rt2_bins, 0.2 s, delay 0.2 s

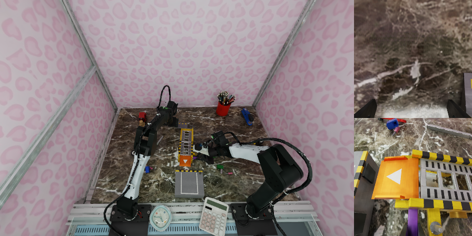R 266 -53 59, 4 76 -65, 100 -7 -2, 12. L 552 123 15, 35 0 -94, -8 -100 -3, 84. Camera -122 59 876, 65 1 -76, -1 -100 -2

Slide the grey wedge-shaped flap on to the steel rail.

0 128 128 128 128 128 128 228 128 128 128 128 128 128 20
